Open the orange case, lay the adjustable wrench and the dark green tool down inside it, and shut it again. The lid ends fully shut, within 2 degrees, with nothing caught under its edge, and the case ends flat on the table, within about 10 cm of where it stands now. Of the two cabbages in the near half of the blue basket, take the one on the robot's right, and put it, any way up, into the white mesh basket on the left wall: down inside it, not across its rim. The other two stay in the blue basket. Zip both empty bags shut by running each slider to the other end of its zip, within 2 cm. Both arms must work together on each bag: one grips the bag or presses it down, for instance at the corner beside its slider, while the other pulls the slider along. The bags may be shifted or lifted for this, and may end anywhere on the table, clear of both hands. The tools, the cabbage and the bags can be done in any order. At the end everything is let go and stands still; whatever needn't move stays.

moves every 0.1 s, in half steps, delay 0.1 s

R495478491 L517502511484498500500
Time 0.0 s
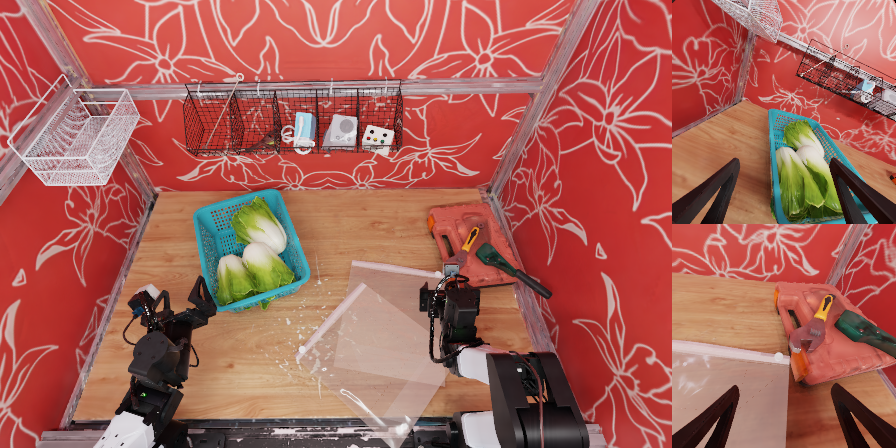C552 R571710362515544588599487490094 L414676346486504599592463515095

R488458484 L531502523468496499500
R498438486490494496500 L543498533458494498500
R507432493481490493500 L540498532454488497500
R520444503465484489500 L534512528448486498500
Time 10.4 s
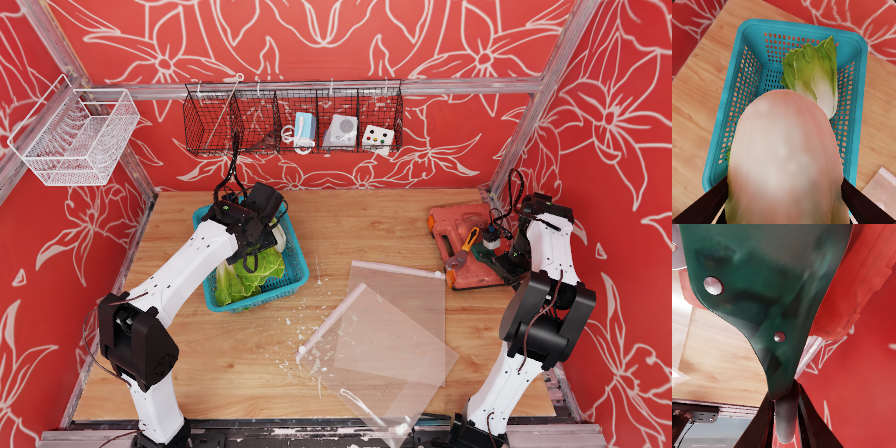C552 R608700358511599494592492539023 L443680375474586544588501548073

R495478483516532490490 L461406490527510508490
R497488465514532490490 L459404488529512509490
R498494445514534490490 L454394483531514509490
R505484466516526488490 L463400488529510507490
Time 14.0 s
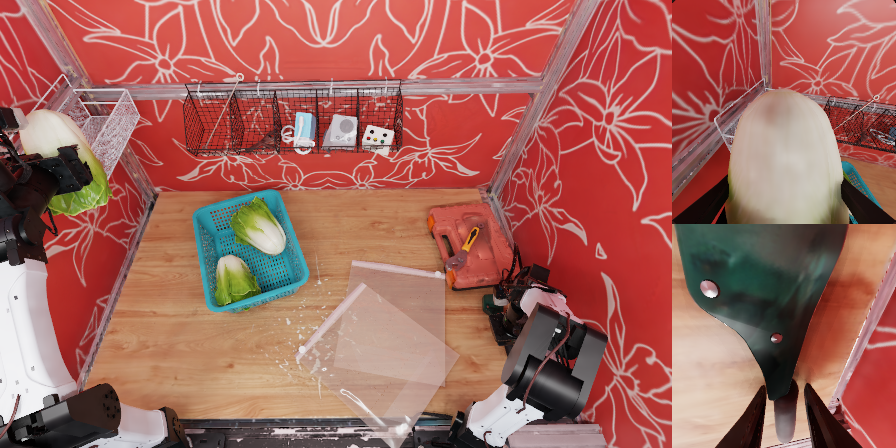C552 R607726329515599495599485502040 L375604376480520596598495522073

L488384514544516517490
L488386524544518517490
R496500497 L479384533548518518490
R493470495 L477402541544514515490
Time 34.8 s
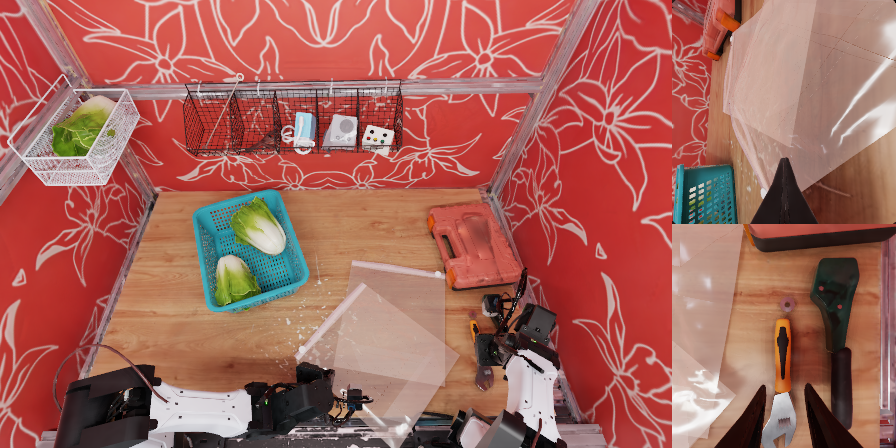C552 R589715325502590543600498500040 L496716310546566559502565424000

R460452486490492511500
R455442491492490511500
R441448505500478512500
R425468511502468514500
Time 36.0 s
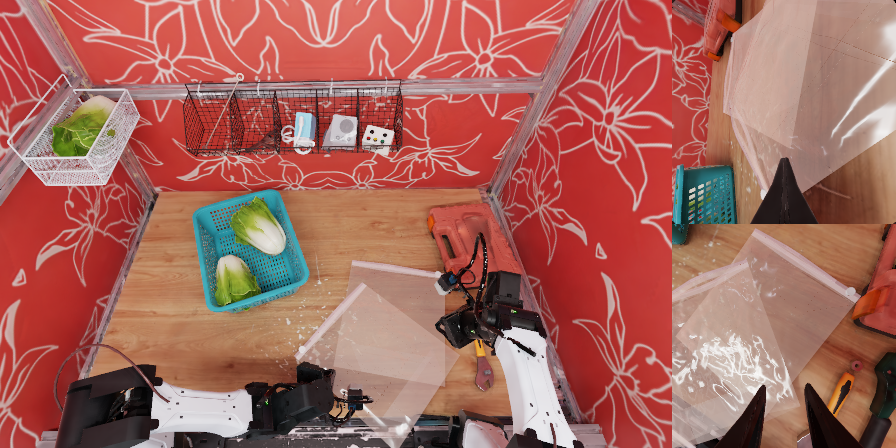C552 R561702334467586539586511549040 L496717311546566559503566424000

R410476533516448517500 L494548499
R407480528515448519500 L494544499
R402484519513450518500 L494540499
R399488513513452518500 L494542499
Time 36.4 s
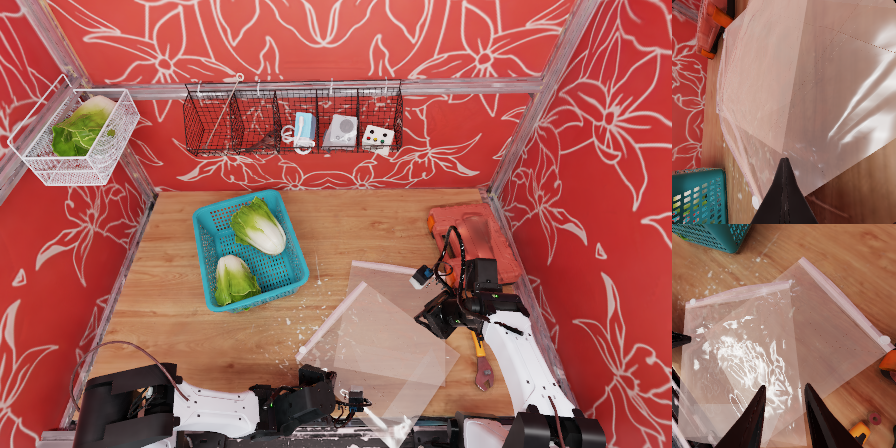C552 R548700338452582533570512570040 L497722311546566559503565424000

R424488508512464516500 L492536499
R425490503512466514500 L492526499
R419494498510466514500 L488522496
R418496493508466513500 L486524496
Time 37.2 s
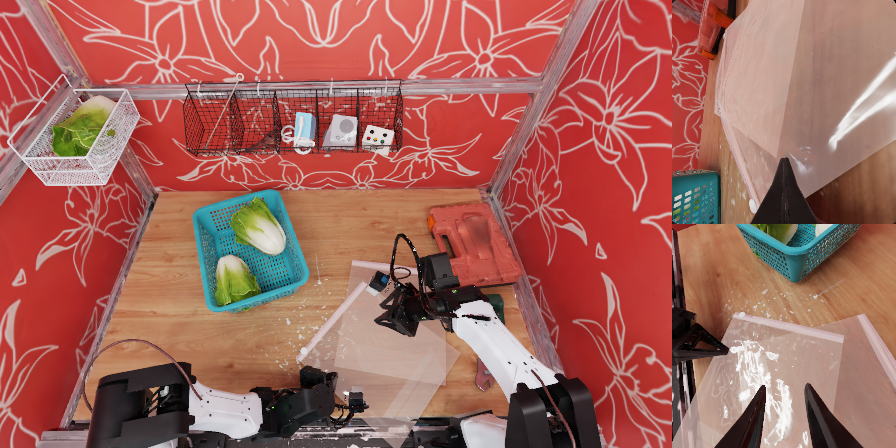C552 R523699338435573520538509592040 L497724311548564560505566425000

R413520472502468512495 L486520496497500508500
R415520473500470512500 L486520496497500508500
R413520472500470514500 L486520496497500508500
R411518472502470514500 L486520496496500510500
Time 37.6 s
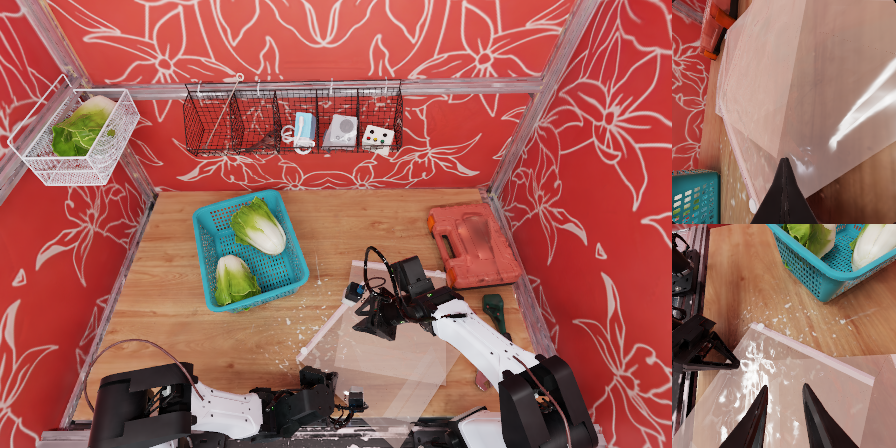C552 R509701334429570510520506598036 L498724311548563560506567426000

R413516474502470514500 L486518496496500510500
R411516474502470512500 L486518496496500510500
R410516478502468512500 L486516496497500508500
R412508482504470513500 L488516496497500508500
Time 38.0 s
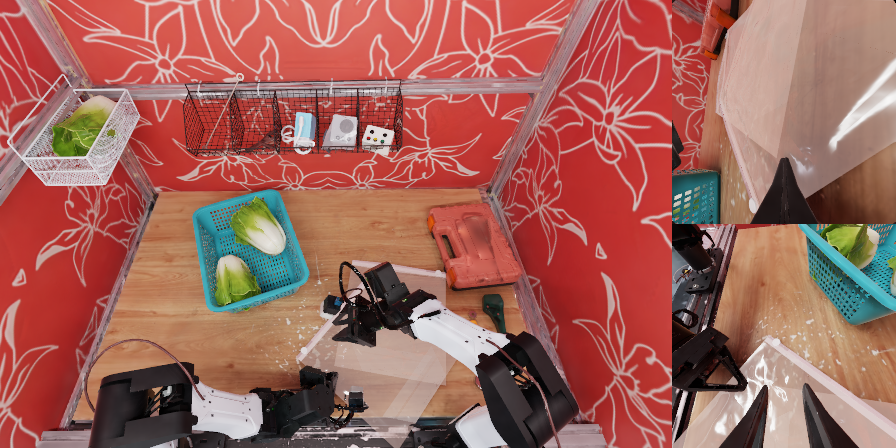C552 R496706330426567499503505600036 L498724311548563561506567426000

R423514486506476515500 L488516496497502508500
R439522487504482513500 L488516496497502508500
R453528489502486510500 L488516496497502508500
R467524491501490506500 L489516494497502508500
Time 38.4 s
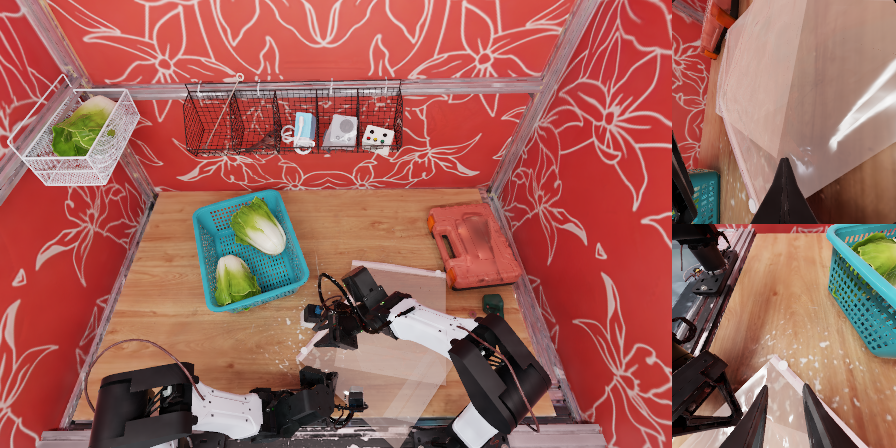C552 R486709328424564492492503600036 L498724311548563561506567426000

R473524490499492506500 L489516494497502508500
R478522488499494506500 L489516494497502508500
R480526487497494504500 L488516496497502508500
R482528483496496501500 L488516496497502508500
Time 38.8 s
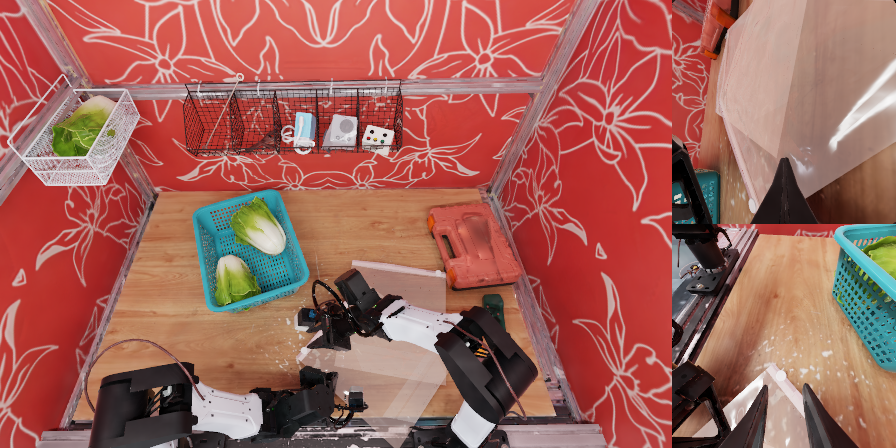C552 R482711328422563491489499599036 L498724311548563561506567426000

R487530482494496501500 L488516496497502508500
R489530482494496501500 L489516494497502508500
R490532484492498499500 L489516494497502508500
R491530482492498499500 L489516494497502508500
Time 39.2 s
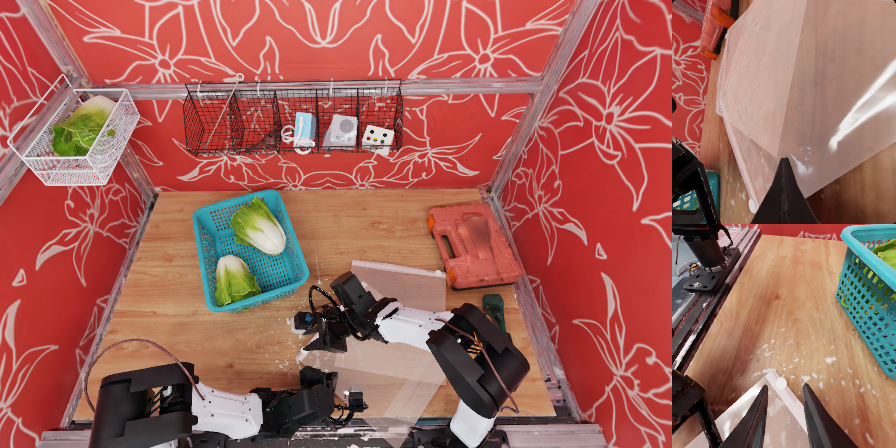C552 R480713327422562491487498599036 L498724311548563561506567426000

R495524483492498499500 L488516496497502508500
R498520486492498499500 L488516496497502508500
R500520486492500499500 L488516496497502508500
R502520486492500499500 L489516494497502508500
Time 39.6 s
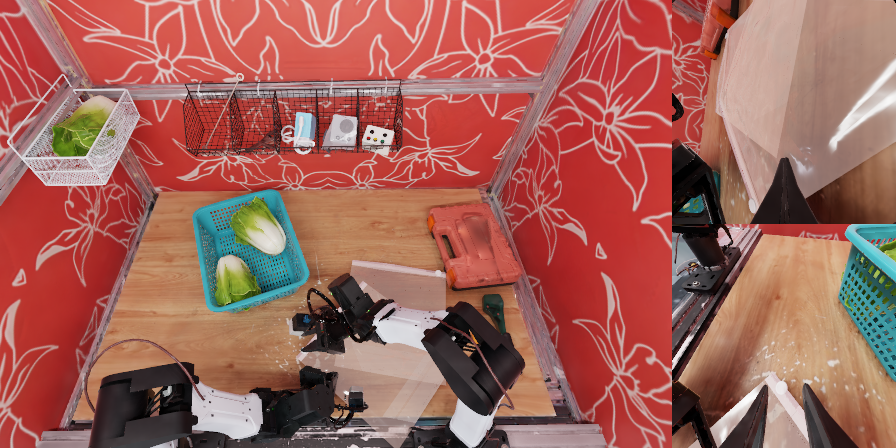C552 R478714327422561490486498599036 L498724311548563561506567426000

R502520486492500497500 L489516494497502508500
R502516486492498497500 L489516494497502508500
R500508490 L488516496497502508500
R501502494 L488516496497502508500
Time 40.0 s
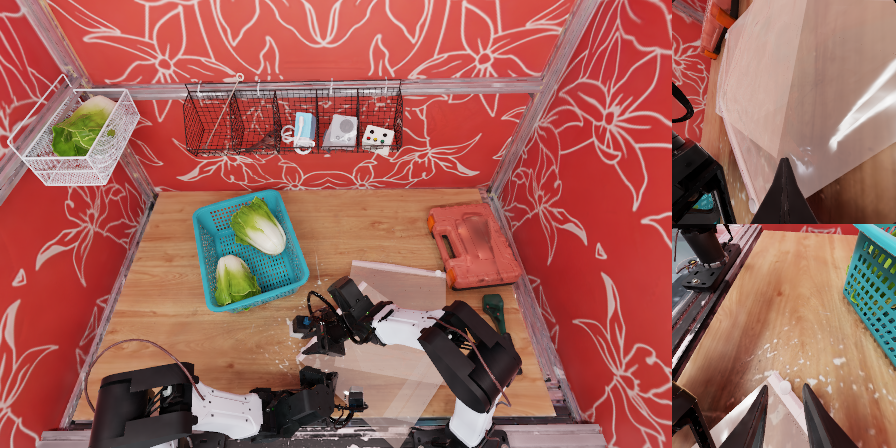C552 R479717326422562489486500599036 L498724311548563561506567426000

R501502496 L489516494497502508500
R501502496 L489516494497502508500
L489516494497502508500
L488516496497502508500
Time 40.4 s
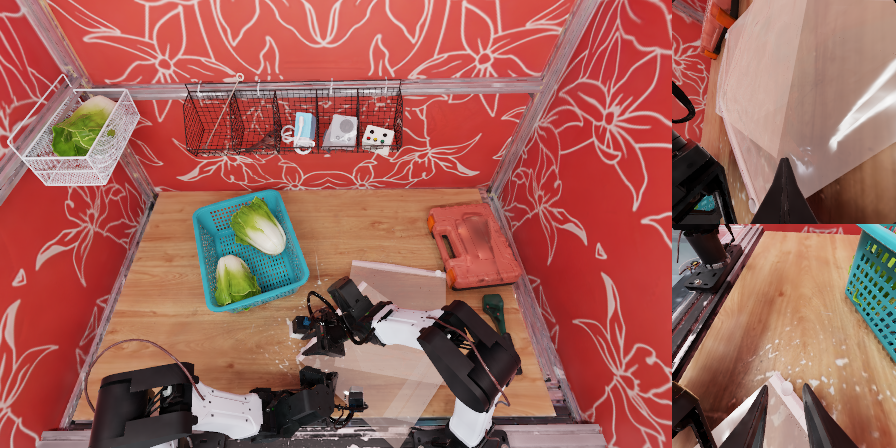C552 R479717325422562488486501599036 L498724311548563561506567426000

L488516496497502508500
R496514501 L488516496497502508500
R491522505 L489516494497502508500
R491524507 L489516494497502508500
R491518509 L489516494497502508500
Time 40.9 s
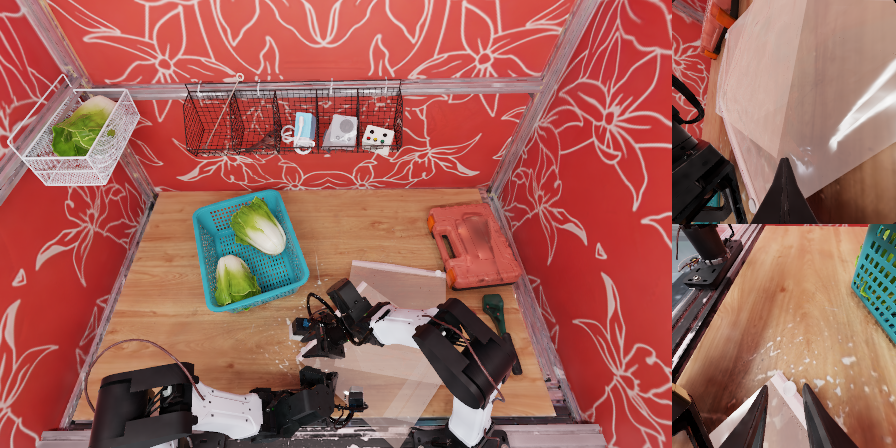C552 R479720325423563486486504599036 L498724311548563561506567426000

R490508511505502505500 L488516496497502508500
R490508511505502505500 L488516496497502508500
R493506507505500505500 L489516494497502508500
R495508507506500503500 L489516494497502508500
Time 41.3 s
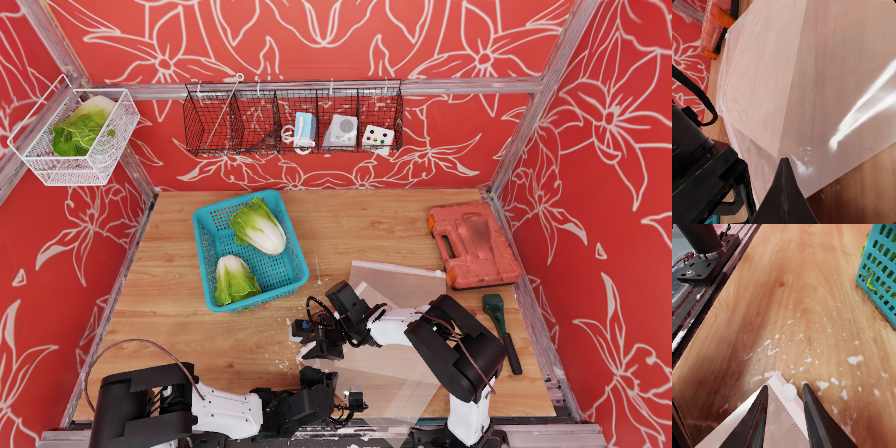C552 R478723325423563486486504599036 L498724311548563561506567426000

R495510507506500503500 L489516494497502508500
R495512507506500503500 L488516496497502508500
R497510506 L488516496497502508500
R497506506 L488516496497502508500
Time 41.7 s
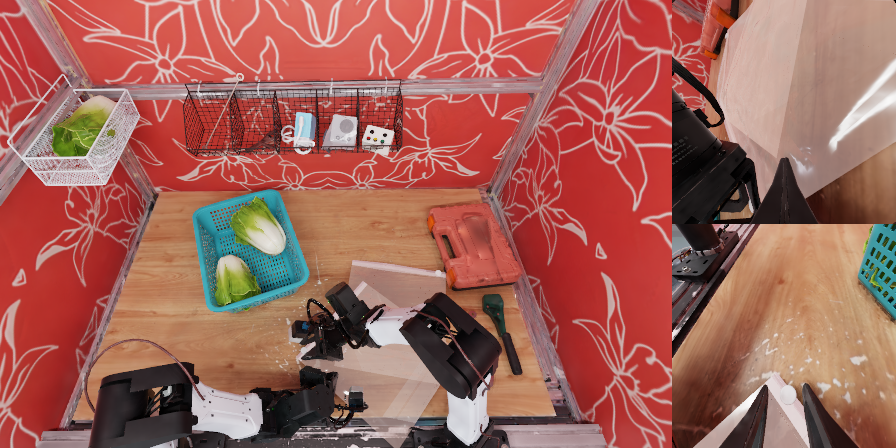C552 R477724325423562486485503599036 L498724311548563561506567426000

R499506506 L489516494497502508500
R501506506 L489516494497502508500
R501506504 L489516494497502508500
R501506504 L488516496497502508500
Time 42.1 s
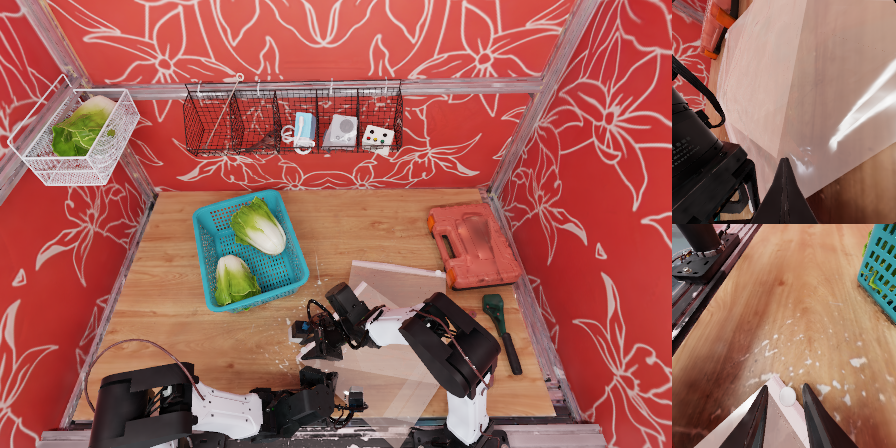C552 R477724325422561486485503599036 L498724311548563561506567426000

R501506504 L488516496497502508500
R501506504 L489516494497502508500
R501506504 L489516494497502508500
R501506504 L489516494497502508500
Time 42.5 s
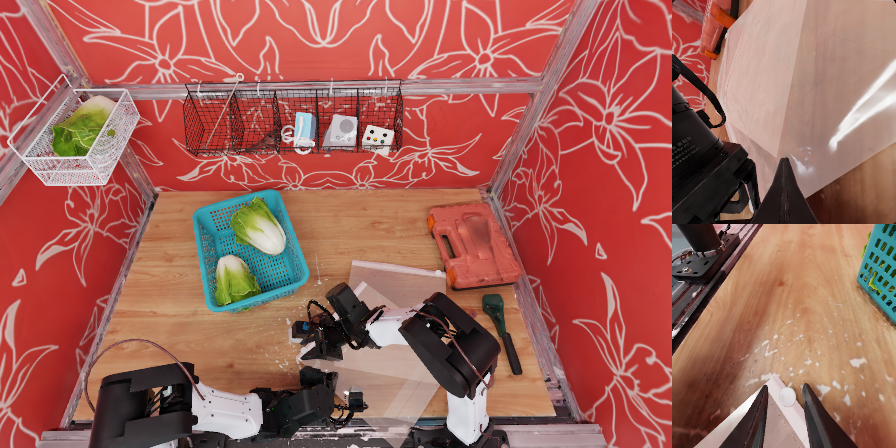C552 R477724325422561487485502599036 L498724311548563561506567426000

R501506504 L488516496497502508500
R501506504 L489516494497502508500
R503506505 L489516494497502508500
R504506503 L489516494497502508500
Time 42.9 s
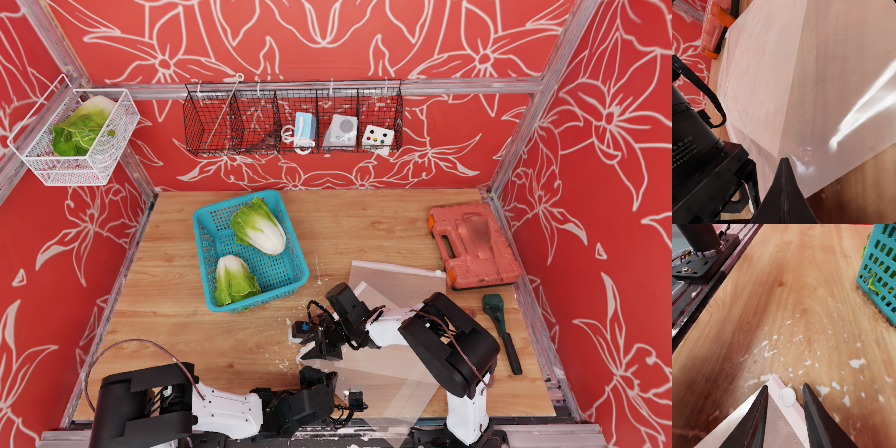C552 R477724325422561487485502599036 L497724311548563561506567426000

R502504502 L489516494497502508500
R502504502 L489516494495502507500
R502504502 L489516494495502507500
R504504503 L489516494495502507500
R504504503 L491516493495502507500
R502504500 L491516493495502507500
R502504500 L491514493497502508500
R502504500 L491514495497502508500
R502504502 L489516494497502508500
R502504502500502498464 L491514495497502508500
R502504500500502498464 L489516494497502508500
R504506503498502498482 L491516493495504507500
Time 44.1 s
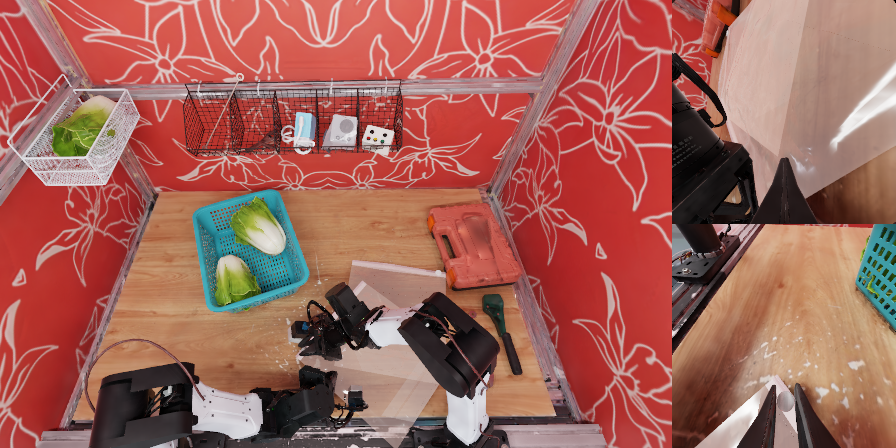C552 R476724326421560487485501599020 L497724312547563562507567426000

R506506501498502498482 L493516493495504507500
R504504501498502498482 L493514493495504507500
R520500515 L493514491495504507500
R534496531498506498490 L493514491495504507500
R554496547498510498490 L493514491495504507500
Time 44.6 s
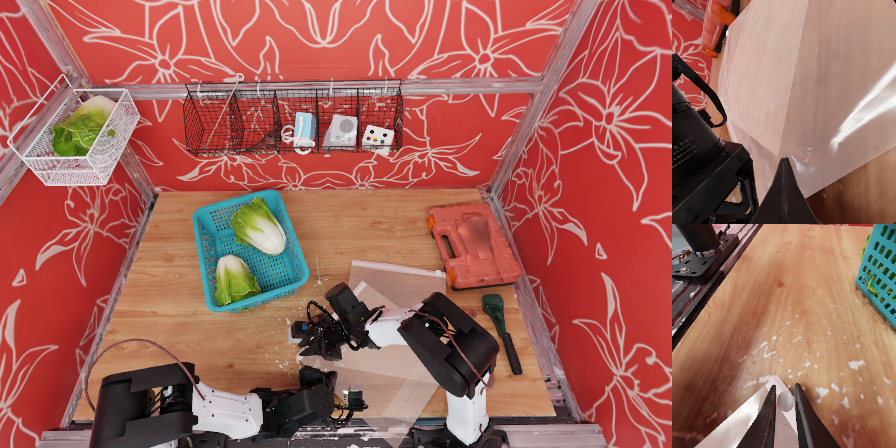C552 R477724326421560487485501599020 L497724312547563562507567426000

R571496564498516498490 L491514493495504507500
R568496555500514498490 L491514493495504507500
R573498550500516498490 L491516493495504507500
R578498548501516496490 L491516491495504507500
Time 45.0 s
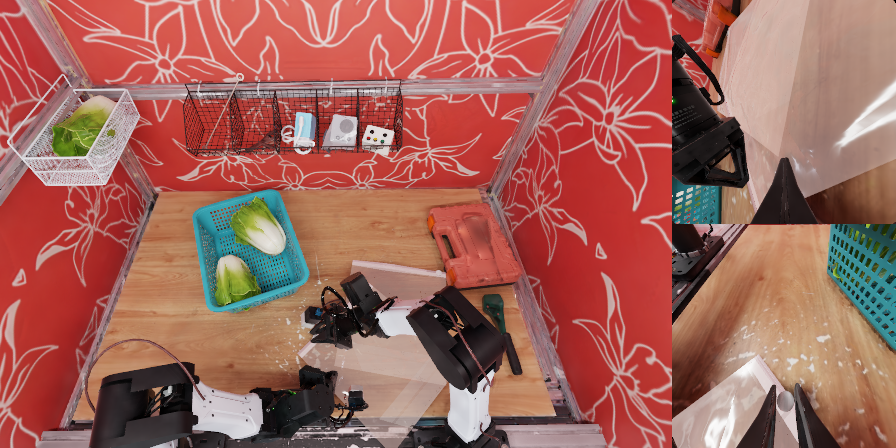C552 R484724334420559493493502600020 L497724312547563562507567426000

R576498544503516496490 L491516491495504507500
R582498543503516496490 L491516491495504507500
R587500540503516494490 L491516491495504507500
R582500535503516494490 L491516491495504507500
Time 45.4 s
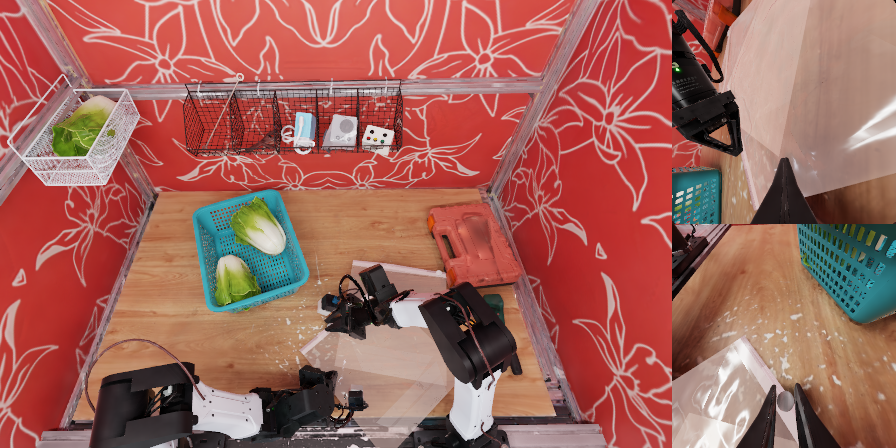C552 R494723342419559499501503600020 L497724312547563562507567426000

R584500533503514494490 L491516491495504507500
R588500534503512494490 L491516491495504509500
R582500533503510494490 L491516491495504507500
R585500539501508494490 L491516491495504507500
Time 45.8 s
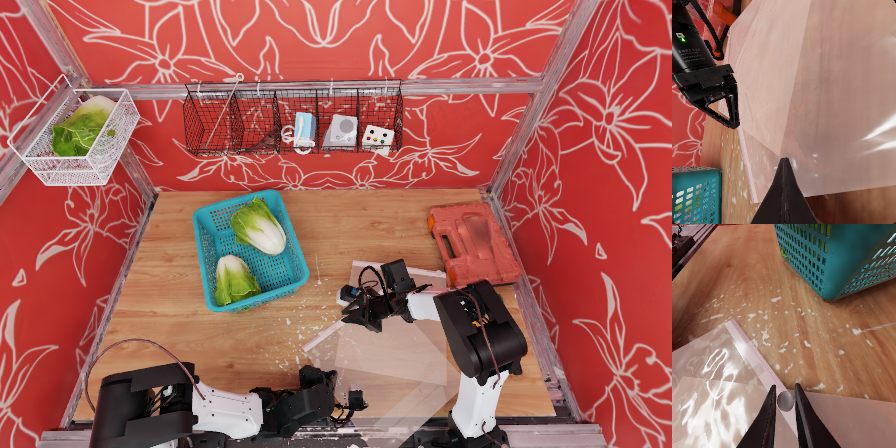C552 R505723348419559505508503600020 L497724312547563562507567426000

R584500545503504494490 L492516489495504507500
R574500542 L491516491495504507500
R566502534 L491516491495504507500
R559502527505496497490 L491516491495504507500
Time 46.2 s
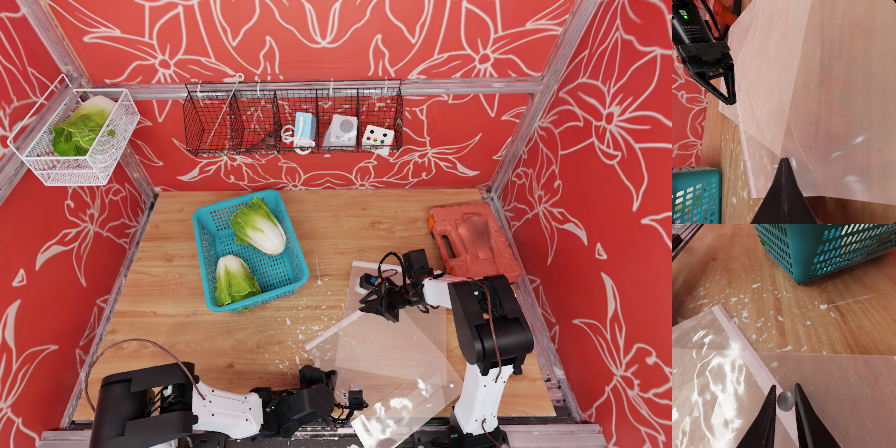C552 R516723355420559508513504599020 L497724312547563562507567426000

R556500531507496497490 L489518490495504509500
R552500528507498495490 L487520490495504509500
R541502523507498495490 L487518490495504509500
R534502517507498497490 L487518490496504510500
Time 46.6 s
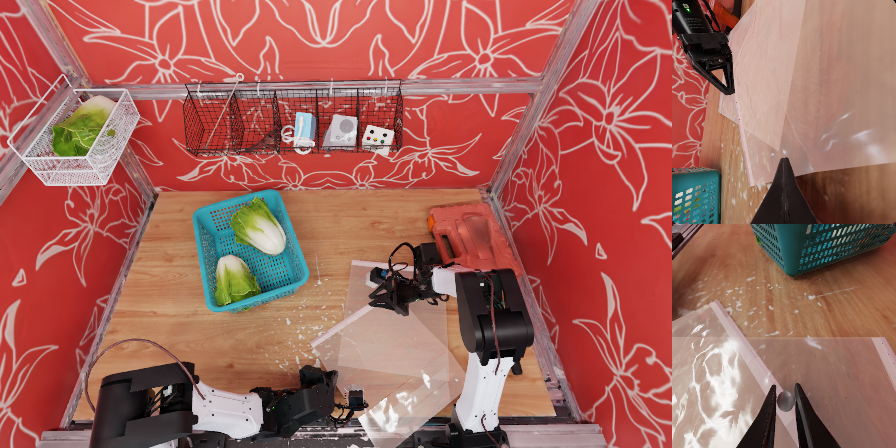C552 R522723358420560506512505599020 L498724312548563562507567426000

R531502519507498497490 L487518490496504510500
R533502521509500497490 L487518492496504510500
R533500521509500497490 L487518492496504510500
R533500521509500497490 L487518492496504510500
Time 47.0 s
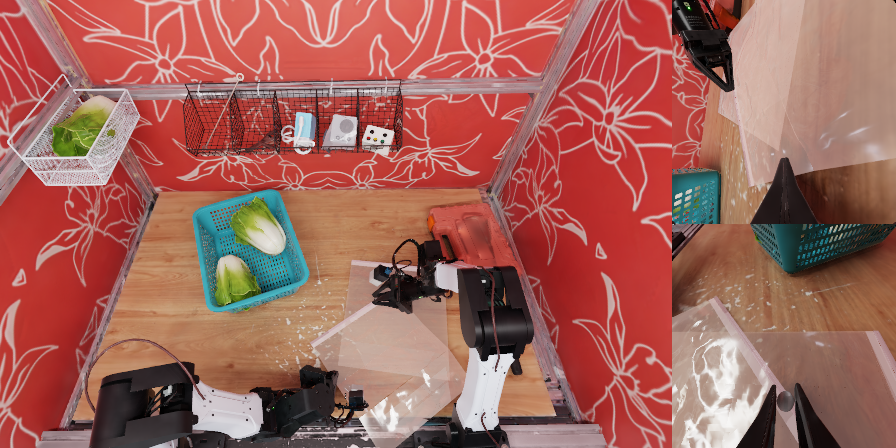C552 R525723359420560505511506599020 L498724312548563561507567426000

R535502524509500497490 L487518492496504510500
R531502523509500497490 L487518492496504510500
R526502518509500497490 L487518492496504510500
R522500517509500497490 L487518492496502510500
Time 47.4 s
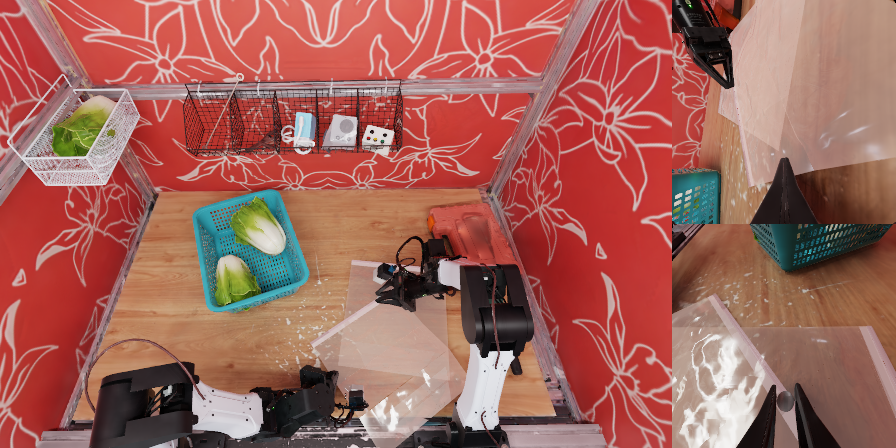C552 R527723360420560505511506599020 L498724312548563561507567426000

R520500515509502497490 L487518492496502510500
R520500515509502497490 L487518492496502510500
R518500515509502497490 L487518492496502510500
R518500515509502497490 L487518492496502510500
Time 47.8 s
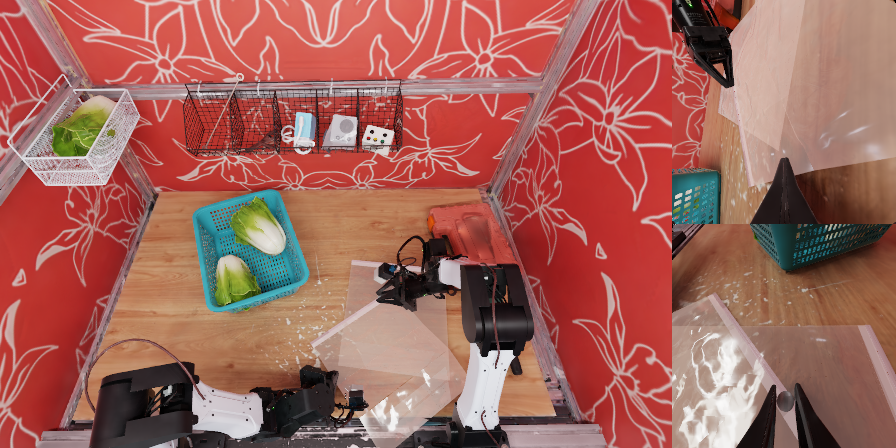C552 R527723361420560505510506599020 L498724312548563561507567426000

R518500515509502497490 L487518492496502510500
R518500515509502497490 L487518492496502510500
R518500515509502497490 L487518492496502510500
R518500515509502497490 L487518492496502510500
R518500515509502497490 L487518492496502510500
R518500515509502497490 L487518492496502510500
R518500515509502497490 L487518492496502510500
R518500515509502497490 L487524492496502510500
R518500515509502497490 L487528492496502510500
R525500520509502497490 L487528492496502510500
R531500523509502497490 L485526492496504512500
R535502526507502497490 L483526491496504512500
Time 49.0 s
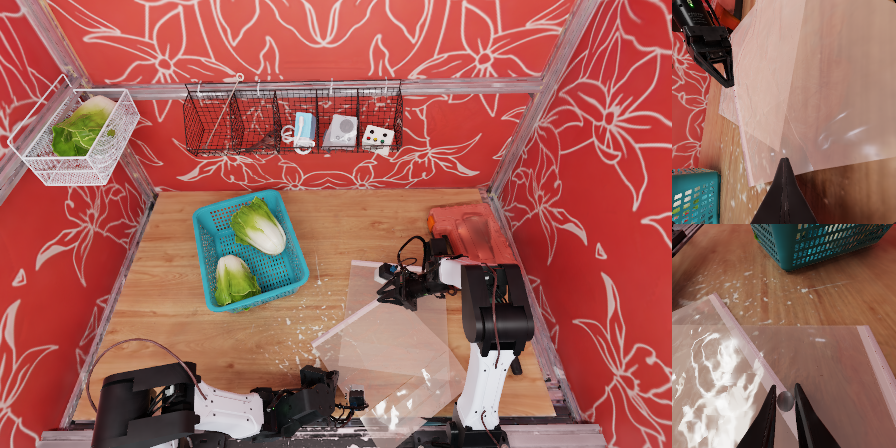C552 R528723361420559505510505599020 L498724312549562562508567426000

R531502525507502497490 L483528491496504512500
R535500526509504497490 L481528491496504514500
R538500528511504496490 L479530491496502514500
R542500531511504496490 L477530490496502516500
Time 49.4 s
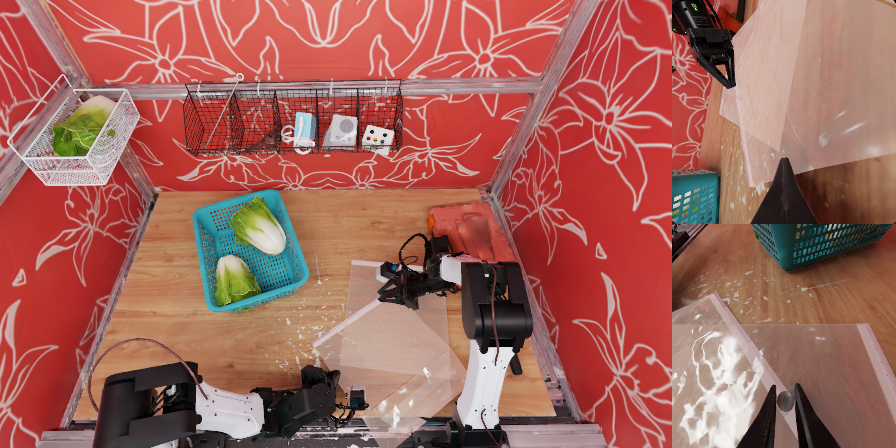C552 R528723361419559503509506599020 L499724312550561561509567426000

R541500533511504496490 L477530490496502516500
R538500530511504496490 L477530490496502516500
R532500527511506496490 L477530490496502516500
R528502527511506496490 L477530490496502516500
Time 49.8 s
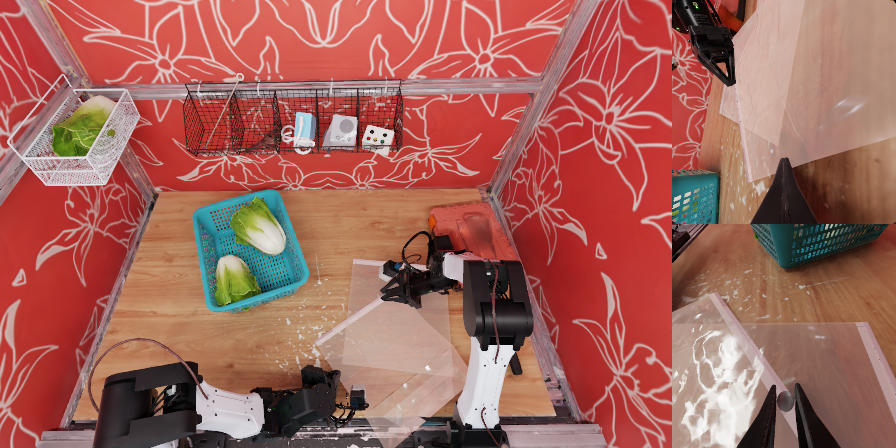C552 R530723362419559503509507599020 L499724312550561561509567426000

R528500527511506496490 L477530490496502516500
R528500527511506496490 L477530490496502516500
R528502527511506496490 L477528490496502516500
R528502527511506496490 L477528490496502516500
R528500527511506496490 L477528490496502516500
R528500527511506496490 L477528490496502516500
R528500527511506496490 L477528490496502516500
R528500527511506496490 L477528490496502516500
R528500527511506496490 L477528490496502516500
R528500527511506496490 L477528490496502516500
R514500514511506496516 L477528490496502516500
R500500500511506496516 L477528490496502516500
R502500500509506495514 L483510493496502516500
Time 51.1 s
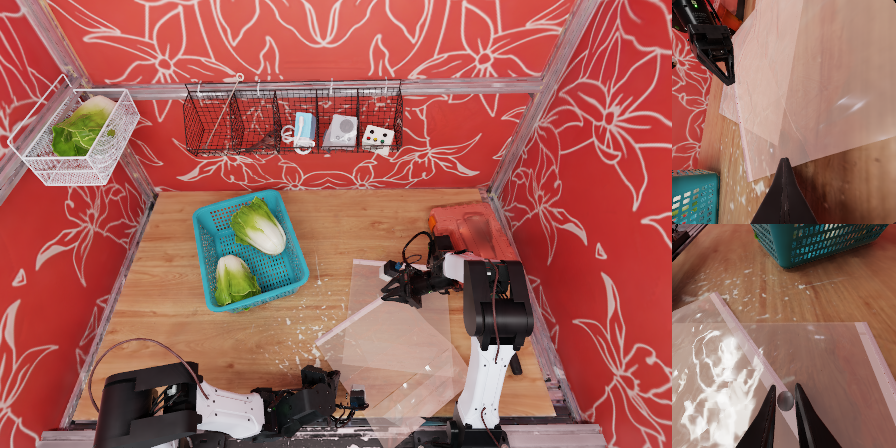C552 R531723363419559505509504600027 L499724312549562561509567426000

R501502492 L491490495496502514500
R503482494 L496474499496502514500
R503458494 L503456505496502510500
R511450496505494491500 L507456533
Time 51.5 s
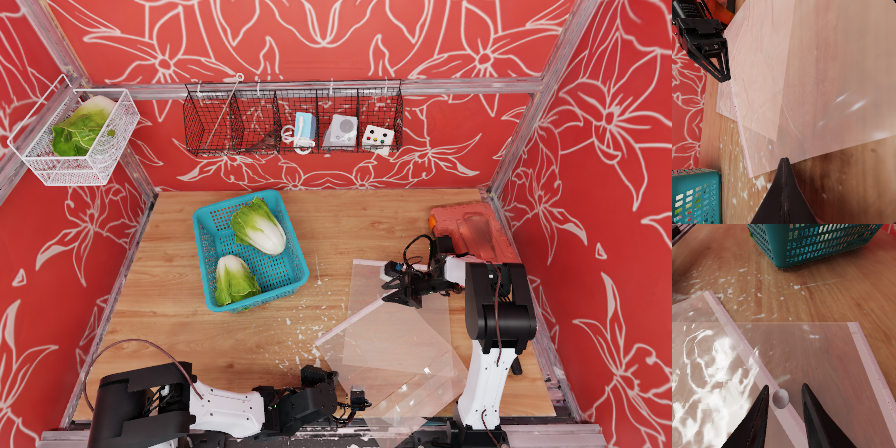C552 R531723363420560508511502599034 L497724311545567560503566425000

R517442497510486489500 L519452564501502492500
R522444501518476489500 L526446591506500485500
R524448504524470490500 L530446596511502483500
R516452502521476495500 L537446573515504482500
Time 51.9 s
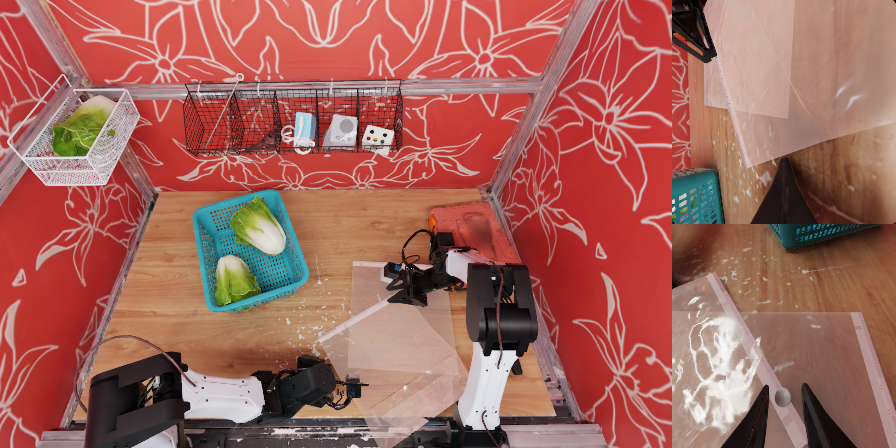C552 R535722362428570503504500600034 L493725318539574555499560420000

R506456503516484504500 L543452565515506480500
R495458503511492510500 L541458561517504480500
R489456508510496516500 L541460561515502480500
R488454514510500516500 L535470548515502482500
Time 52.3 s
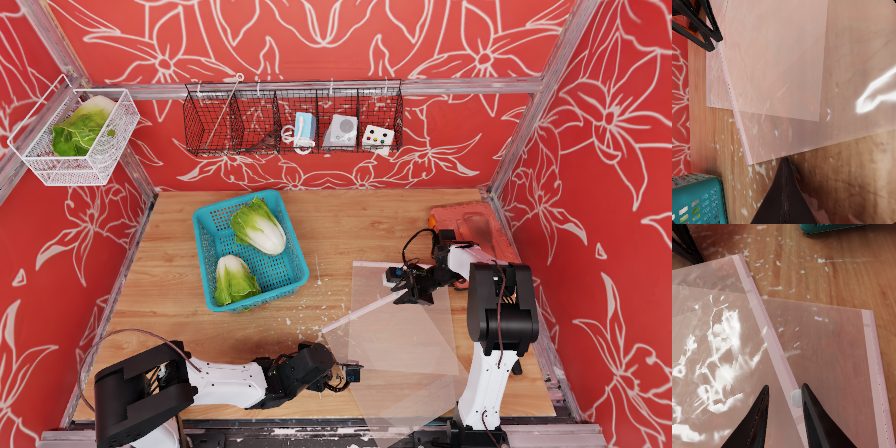C552 R538722360433575499495497600034 L494726325541573554499560420000

R485452516509500518500 L531478535514502486500
R485454516509502518500 L528484529514502488500
R484458512509502518500 L523484524512500490500
R485466506506500515500 L517490521511500492500
